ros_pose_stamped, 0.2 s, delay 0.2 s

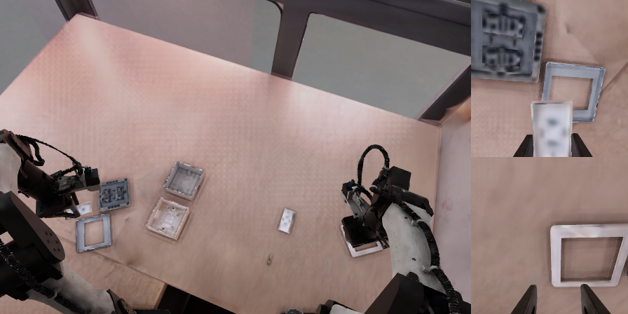R 212 -322 57, 1 -2 -100, 26 -97 2, 38. L 255 382 83, -13 -27 -96, -90 -37 22, 32. Camera 21 -5 839, 46 -1 -89, 2 -100 2
right_pose: {position: {x: 0.2125, y: -0.3223, z: 0.0574}, orientation: {x: 0.992, y: 0.129, z: 0.003, w: 0.011}}
right_gripper: {position: 0.0380}
left_pose: {position: {x: 0.2549, y: 0.3824, z: 0.0833}, orientation: {x: 0.828, y: -0.541, z: 0.020, w: 0.147}}
left_gripper: {position: 0.0316}

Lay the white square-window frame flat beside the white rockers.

right_pose: {position: {x: 0.2140, y: -0.3249, z: 0.0225}, orientation: {x: 0.992, y: 0.129, z: 0.001, w: 0.015}}
right_gripper: {position: 0.0374}
left_gripper: {position: 0.0175}
